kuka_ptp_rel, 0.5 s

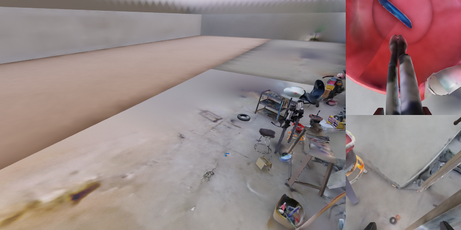R joints 113 88 30 -3 54 40, 17 -3 745, 63 58 -52, 76 -61 23, 60. L joints 121 150 54 -3 13 79, -93 542 456, 27 -1 -96, 66 -73 19, 34. Camera 933 -3725 2513, -70 52 -49, 59 80 0

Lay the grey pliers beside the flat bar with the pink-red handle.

R: PTP_REL {A1 0.67, A2 2.42, A3 0.19, A4 3.01, A5 0.55, A6 -0.14}
R: GRIP(60.3)
L: GRIP(0.0)
